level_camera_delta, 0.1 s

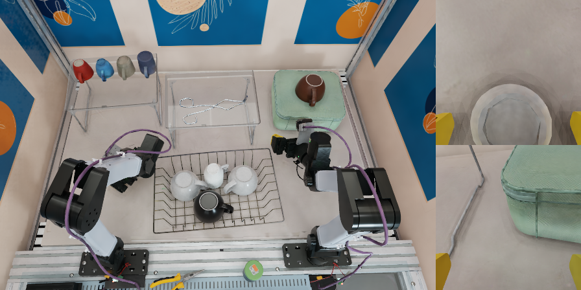R 247 882 536, -28 42 86, 96 17 23, 93. L -321 933 429, -60 74 32, 47 0 88, 92. Camera 964, 0 87 49, 100 0 0

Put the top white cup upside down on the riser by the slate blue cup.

R500500500500500500500 L496500500501499502501
